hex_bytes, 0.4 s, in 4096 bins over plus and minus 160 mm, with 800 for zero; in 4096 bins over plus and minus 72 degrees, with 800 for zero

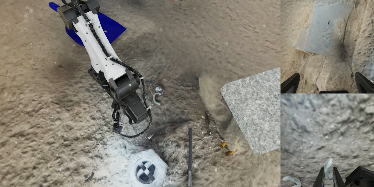R -51 721 229, -2 100 1, -95 -3 30, 14. L 219 464 -416, -34 89 -30, -68 -1 74, 94. Camera 772, 0 92 39, 100 0 0

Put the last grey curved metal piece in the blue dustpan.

A66CE67C98087F79B5FFF800800800800800800000
